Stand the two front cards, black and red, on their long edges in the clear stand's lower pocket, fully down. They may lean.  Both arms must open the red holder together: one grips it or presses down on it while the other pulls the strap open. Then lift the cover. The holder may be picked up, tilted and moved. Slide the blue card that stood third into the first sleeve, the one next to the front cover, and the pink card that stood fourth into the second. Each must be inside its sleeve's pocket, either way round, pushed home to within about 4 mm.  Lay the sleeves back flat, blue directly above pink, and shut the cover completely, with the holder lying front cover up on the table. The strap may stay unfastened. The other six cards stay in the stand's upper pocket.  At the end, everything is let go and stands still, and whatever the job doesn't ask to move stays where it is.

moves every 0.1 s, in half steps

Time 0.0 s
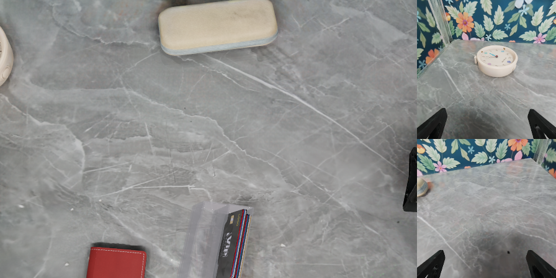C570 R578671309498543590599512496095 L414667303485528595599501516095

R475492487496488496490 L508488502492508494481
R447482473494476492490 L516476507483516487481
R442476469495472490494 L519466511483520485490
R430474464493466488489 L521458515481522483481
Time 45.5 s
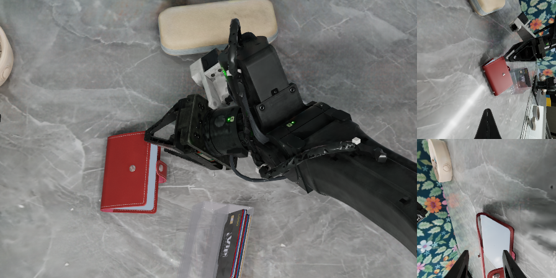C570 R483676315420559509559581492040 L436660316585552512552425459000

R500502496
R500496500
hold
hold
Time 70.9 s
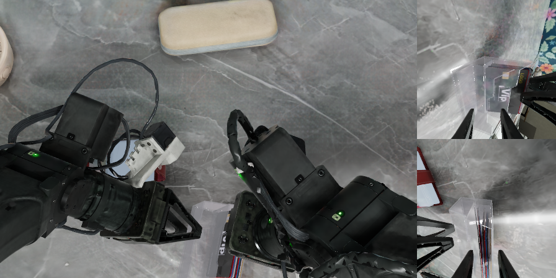C570 R510673281465593509591536478030 L496676284577562484561422486032

R496522496 L495534490494498506500
R496520496 L495530490494498506500
R498516494 L498520496496500506500
R498510494 L500510500
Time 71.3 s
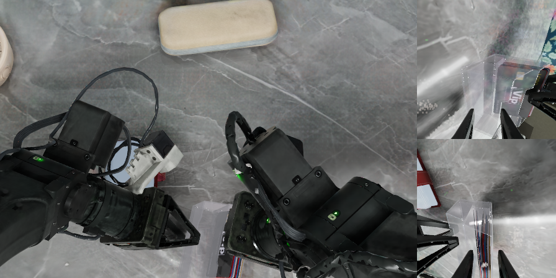C570 R510675282465593509591536478030 L495680283575563483562423489032

R498508492
R498508492
R498508492 L500496502
R498506492 L500496502
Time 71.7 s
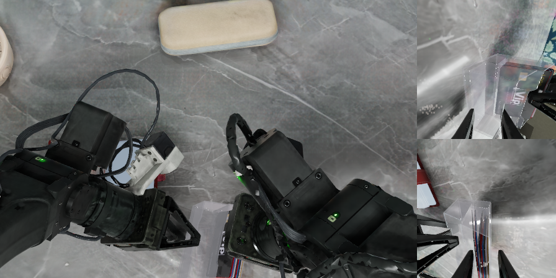C570 R510676281464593508591536478030 L495681283575564482563423489032

R498502496 L500496502
L500496502
L500496502
hold
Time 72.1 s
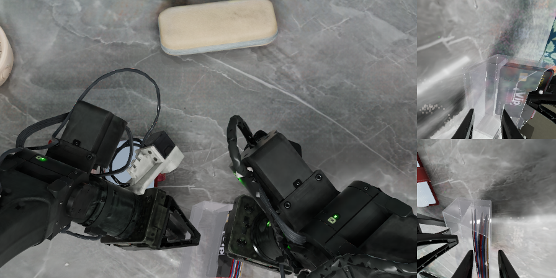C570 R510676281464593508590537479030 L495681283575564482563424489032

hold
hold
hold
R508502498
R516506497
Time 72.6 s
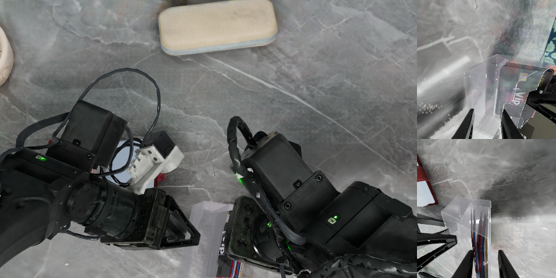C570 R510676281464593507590537479030 L495681283574564482564424489032

R522506495
R526504497
R526500495
R524500497
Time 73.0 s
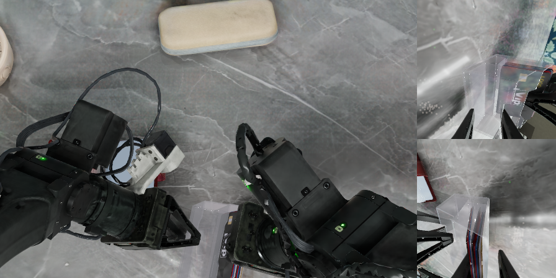C570 R510678279461592507590540481030 L495680283575564482563423488032

R522500499
R520498499498504496500
R524494497498504496500
R524488497498504496500
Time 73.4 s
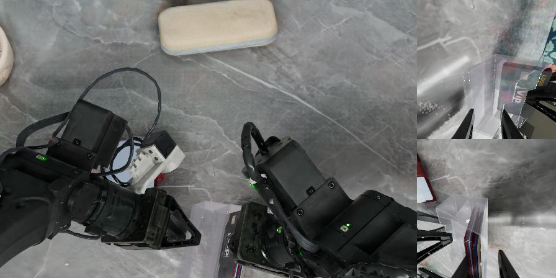C570 R511677280460592507590540481030 L496680283575564482563423488032

R522484497498504494500
R520484495498502494500
R520484495498502494500
R520482497 L498502502
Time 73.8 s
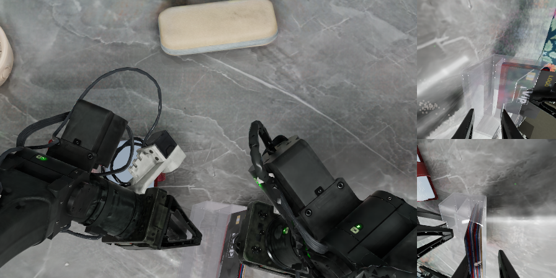C570 R513675279460592508590540481030 L496680283575563482562423488032

R520480499 L498504502
R518478499 L498504500
R516482501 L498504500
R514486501 L498504500
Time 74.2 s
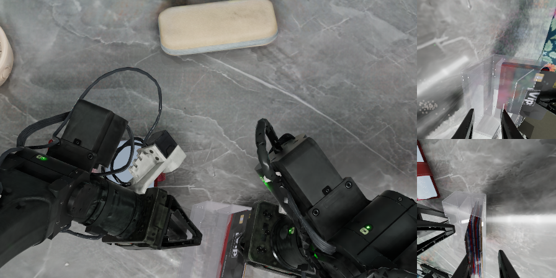C570 R514673279460591508590540481030 L496680283575563482562423488032

R512490503 L498502500
R510490503 L498502500
R510490503 L498502500
R510490503 L498502500
